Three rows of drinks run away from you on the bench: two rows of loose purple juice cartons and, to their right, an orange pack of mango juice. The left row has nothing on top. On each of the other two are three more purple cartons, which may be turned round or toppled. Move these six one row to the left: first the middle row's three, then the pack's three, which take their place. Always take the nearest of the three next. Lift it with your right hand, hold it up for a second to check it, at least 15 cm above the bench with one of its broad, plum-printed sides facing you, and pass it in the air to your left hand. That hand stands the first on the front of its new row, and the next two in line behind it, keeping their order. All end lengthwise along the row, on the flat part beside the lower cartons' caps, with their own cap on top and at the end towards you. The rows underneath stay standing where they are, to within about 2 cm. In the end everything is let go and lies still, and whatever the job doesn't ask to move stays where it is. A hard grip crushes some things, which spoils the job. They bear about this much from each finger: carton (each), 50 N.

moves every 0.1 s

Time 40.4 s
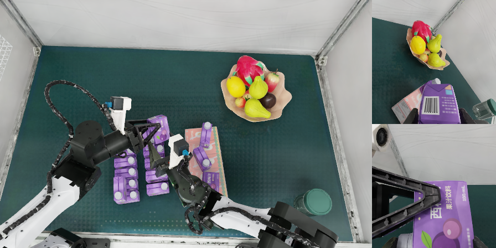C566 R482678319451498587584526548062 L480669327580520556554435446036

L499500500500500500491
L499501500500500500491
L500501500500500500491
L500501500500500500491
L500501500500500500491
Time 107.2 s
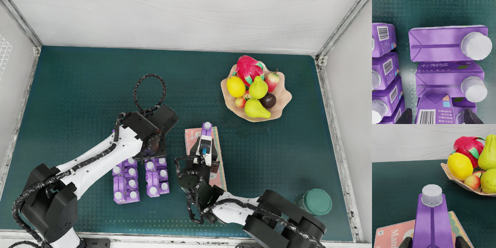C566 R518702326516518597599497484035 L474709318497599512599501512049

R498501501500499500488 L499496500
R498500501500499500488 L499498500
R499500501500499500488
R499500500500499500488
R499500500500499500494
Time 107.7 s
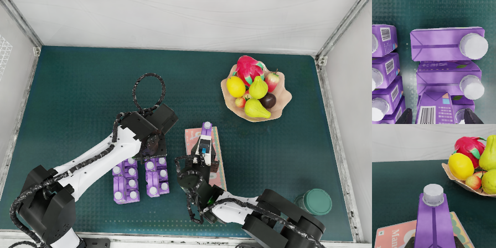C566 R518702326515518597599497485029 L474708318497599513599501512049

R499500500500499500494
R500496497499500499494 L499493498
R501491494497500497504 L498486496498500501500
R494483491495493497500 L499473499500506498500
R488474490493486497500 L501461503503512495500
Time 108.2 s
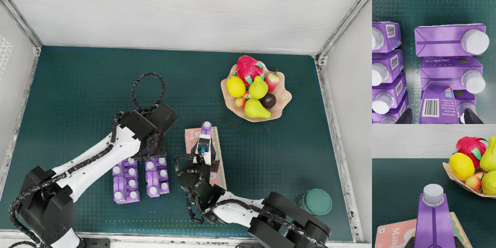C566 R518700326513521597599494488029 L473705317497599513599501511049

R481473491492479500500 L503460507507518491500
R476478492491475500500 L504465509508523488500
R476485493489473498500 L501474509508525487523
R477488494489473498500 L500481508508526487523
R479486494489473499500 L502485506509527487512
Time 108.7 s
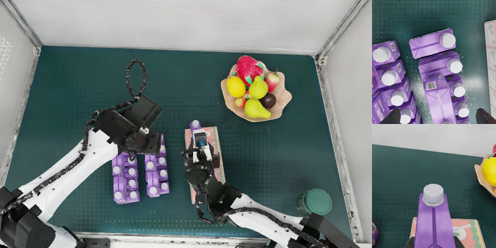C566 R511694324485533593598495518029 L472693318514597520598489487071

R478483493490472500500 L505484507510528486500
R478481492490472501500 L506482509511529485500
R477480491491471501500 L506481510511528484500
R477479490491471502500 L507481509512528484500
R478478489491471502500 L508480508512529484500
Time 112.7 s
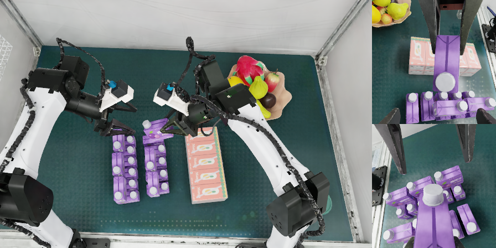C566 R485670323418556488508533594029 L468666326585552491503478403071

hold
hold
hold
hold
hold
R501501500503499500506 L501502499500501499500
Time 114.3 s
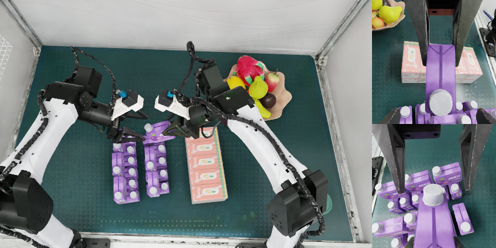C566 R486675323419557487501524597029 L475672323588546489500477403071

R501494497 L513498500501501497495
R501494497 L512499499501501498495
R501494498 L513499498500501498493
R500496499 L512499498500501498495
L511499497500501498491
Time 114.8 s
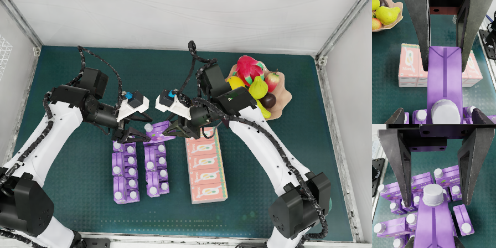C566 R487673322418556487501523597029 L478673323588546489500476403061

L510499496500502498491
L509499497501502498491
L508498498501502498491
L506498498501501498491
L505497498501501498491
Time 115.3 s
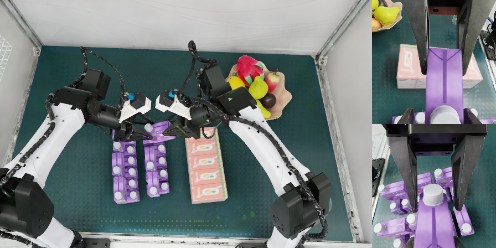C566 R487673322418556487501523597029 L479674322588546488500475403044

L505497498501502498491
L505497499501502498491
L504497499501502499491
L503497500501501499491
L502498501501501499491
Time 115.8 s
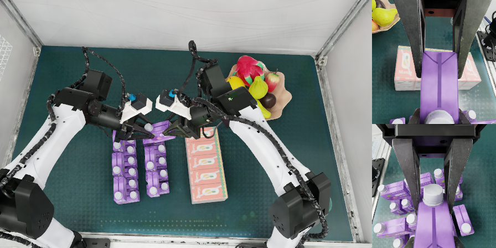C566 R487673322418555487501523597029 L480673321588545487499475403030

L501498501501500499491
L501498501501500500495
L501498501501500500495
L501498501501500500495
L501498501501500500506
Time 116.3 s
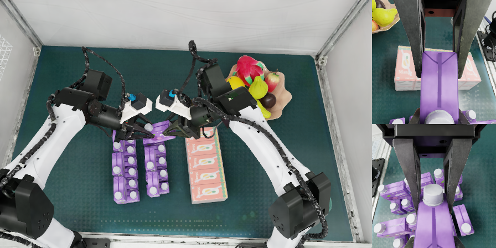C566 R487673322418555487501523597029 L480673321588545487499475403029

L501498501
L501498501
L501499501
L501498501
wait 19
R500502500500500500528
R500501500500500500528
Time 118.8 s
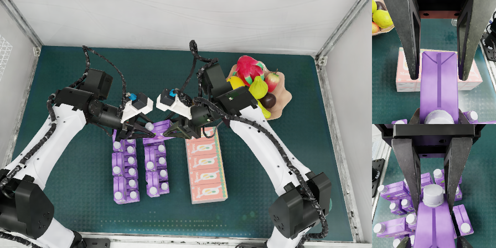C566 R487673323417555488501523597048 L481673322588545488498477403029

R500501500501500500516
L497503498
L497503498
R501502500 L497503498
R507499498499499499500 L497504502497496501500
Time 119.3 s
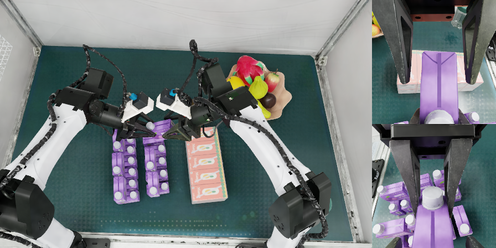C566 R487672323417555488501523597056 L481672322588545488498478402029

R513497496 L497505506498492502500
R524490501 L497507509498485503500
R533481507500501500500 L496510512498481505500
R540479517501505501500 L495511514499478507500
R541483520501507502500 L494512518499477507500
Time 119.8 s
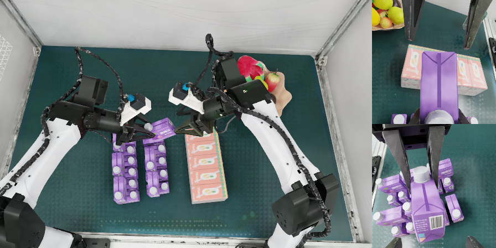C566 R497670327418557492506523597056 L480673322588547501515474405029

R535489516499507502500 L495513517499478507500
R533490518500508502500 L496513517500478507500
R532490520501509503500 L495513517500478508500
R530490520501509503500 L495511516501479508500
R532491522501510503500 L493511517501476508500
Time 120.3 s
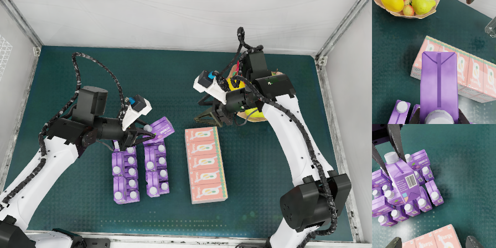C566 R510670335418558502519524595056 L479677323583553516535472411029

R533492523501510503500 L492513518501474509500
R528493519501509503500 L491514518501471509500
R522494515501507503500 L490512520502469509500
R511494508500504503500 L488511521503468509500
R504494503 L487509522503467510500
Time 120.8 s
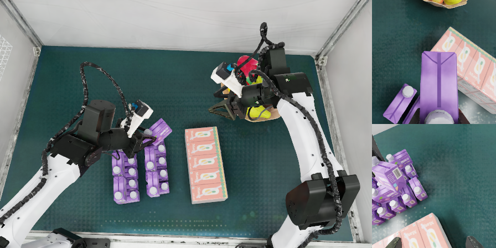C566 R520670342419557512529522593056 L478682322571562533560473424029

R502495500 L486508523504467510500
R502495500 L485507523504467509500
R502495500 L484507523505466509500
R501495500 L483506522505466509500
R501495500 L483505521506466509500
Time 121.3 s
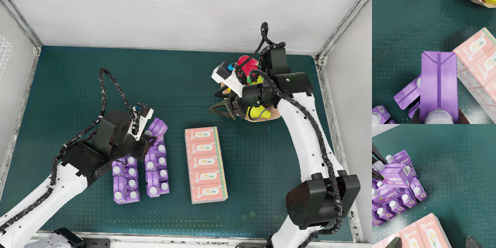C566 R520670342418557512530523593056 L476686324548571551584481449029

R500496499 L483505521505466509500
R500496499 L482507520505465509500
R500497499 L482509519504465510500
R500498500 L482508519504465511500
L482504519504465511500
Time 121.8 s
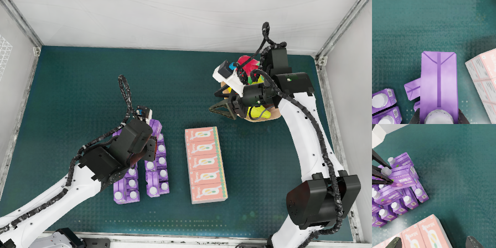C566 R520669342417555512529524593056 L475691325523576561597489477029

L482502519505466510500
L482503518506466510500
L484507516505472510500
L487510513505477510500
L488511511505482510500
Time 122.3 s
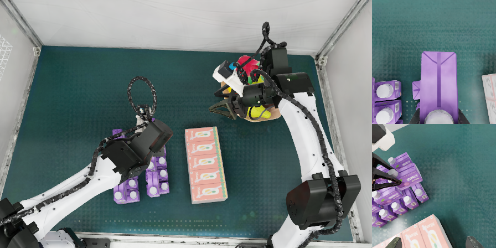C566 R520669342417555512529524593056 L474694327502578562600495503029

L489507510506486509500
L489504510507489508500
L489503510508492508500
L489505510507493508500
L490508509507494508500
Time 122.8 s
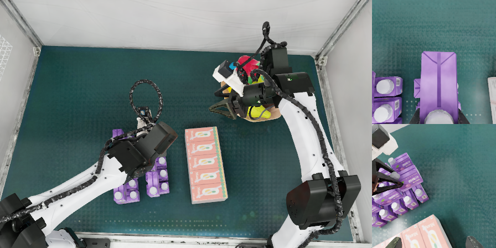C566 R520669342417555512529524593056 L474696327498579562600496508029

L490511508507494508500
L490510508506494508500
L489508509506494508500
L490505510507494508500
L490505510507495508500
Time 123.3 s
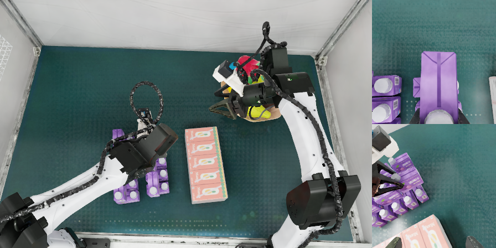C566 R520669342417555512529524593056 L474697327498579562600496509029

L489505510507495508500
L489505509506495508500
L489504508506495508500
L491500507505496507500
L492496505505496505500
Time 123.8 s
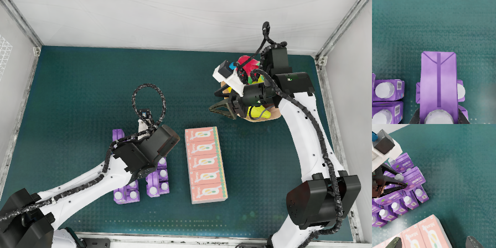C566 R520669342417555512529524593056 L473700328494577564599499511029

L493495504504497503500
L495496503502498502500
L497498501
hold
hold
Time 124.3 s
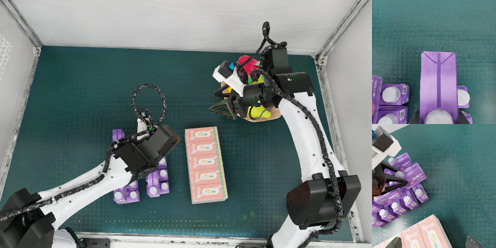C566 R520669342417555512529524593056 L472699329490574566599502513029

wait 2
L500503498497500499504
L501506497494501499500
L502508497492501498500
L504510497490502497500
L504509500491501497500
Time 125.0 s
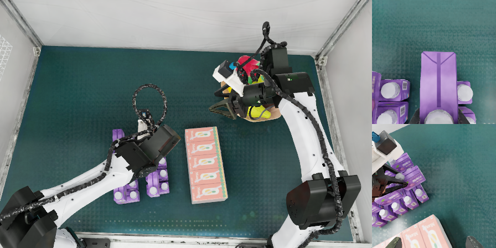C566 R520669342417555512529524593056 L471701328490577562599503513029

L504507501492501497500
L505508500494501497500
L504509499495501497500
L504507499496501497500
L503505499497500497500
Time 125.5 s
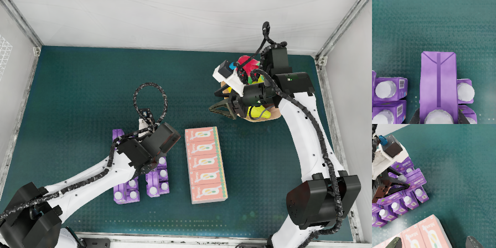C566 R520669342417555512529524593056 L472703328490580559599503512029

L503504499498500497521
L502504500498500498521
L502504500498501498513
L502504499497501498500
L502504499497501498500
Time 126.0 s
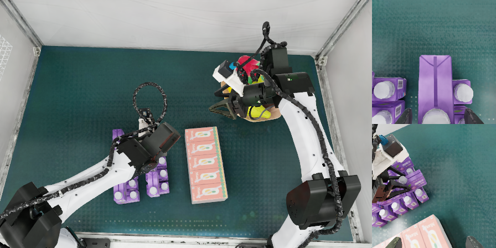C566 R520669342417555512529524593056 L472703328491580559599502513049

L502504499
L500498497497501500500
L498492495497501502500
L494479493496502503500
L491467492496503503500
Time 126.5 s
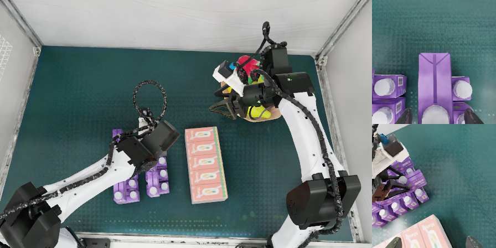C566 R520669342417555512529524593056 L472702328491582556599502512049

L482457488495505502500
L473449483495508501500
L469448482496508500500
L471451483497508500500
L479464487498507501500
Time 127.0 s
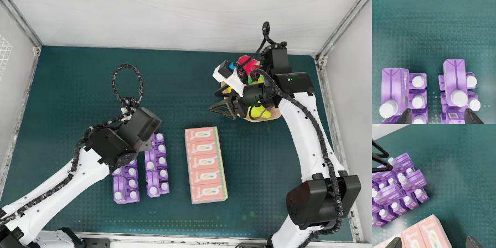C566 R520669342417555512529524593056 L463685326495584554600500508049

L485474489498505501500
L491484491499504501500
L495488493500504501500
L497489494500503500500
L497490495
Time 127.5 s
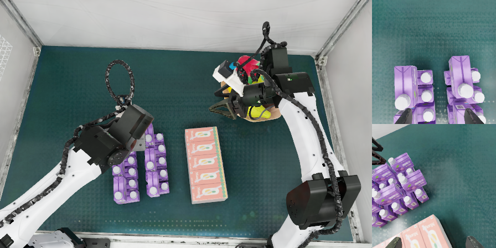C566 R520669342417555512529524593056 L461682325496585552600501506049

L497489496
L498489497
L498489498
L499493499
L499498499
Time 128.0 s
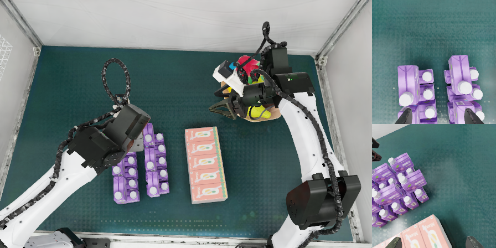C566 R520669342417555512529524593056 L460679324497584553600501504049

hold
hold
hold
hold
hold
